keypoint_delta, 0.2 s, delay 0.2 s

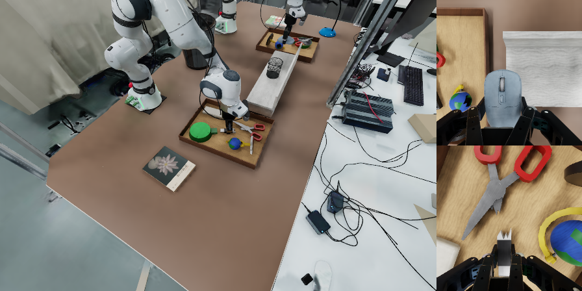R 46 846 691, 0 100 0, 5 0 -100, 25. L 457 714 1381, 1 100 0, -43 0 -90, 61. Camera 866, -1 82 57, 100 1 0

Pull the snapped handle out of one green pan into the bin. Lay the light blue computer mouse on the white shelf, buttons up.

R500500500501500476499500524 L499531463516500535482501464
